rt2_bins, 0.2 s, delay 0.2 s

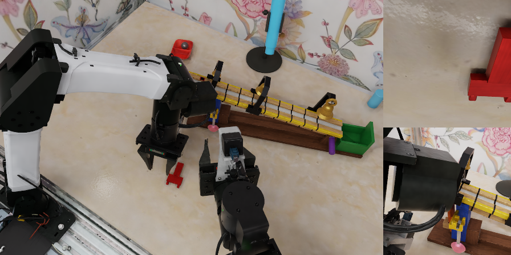R 277 -20 192, 77 62 -13, 63 -78 1, 52. L 222 102 58, -38 -5 -92, 26 -96 -5, 42. Camera -7 -140 714, 46 30 -83, 54 -84 -1

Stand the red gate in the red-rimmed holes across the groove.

0 128 128 128 128 128 128 110 144 116 125 126 125 127 141
